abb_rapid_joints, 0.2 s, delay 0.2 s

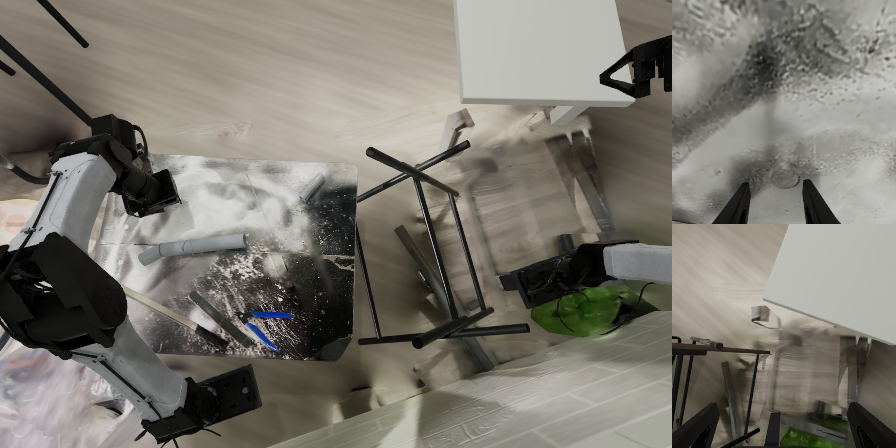R joints -12 77 98 -83 -6 -10, 280 -442 320, 48 1 -88, 0 -100 -1, 95. L joints -3 131 101 -62 0 -8, 429 380 22, -2 0 -100, 8 -100 -1, 39. Camera 101 90 749, 22 -7 -97, -32 -95 0
T_ROB_R: MoveAbsJ [-11.8,77.2,97.8,-82.9,-5.7,-10.3], vmax, fine, tool0;
T_ROB_R: g_MoveTo 94.6;
T_ROB_L: MoveAbsJ [-2.8,130.9,101.3,-62.0,-0.1,-7.9], vmax, fine, tool0;
T_ROB_L: g_MoveTo 39.2;

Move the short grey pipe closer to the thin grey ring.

T_ROB_L: MoveAbsJ [-9.7,127.3,101.1,-64.0,0.0,-5.2], vmax, fine, tool0;
T_ROB_L: g_MoveTo 39.3;
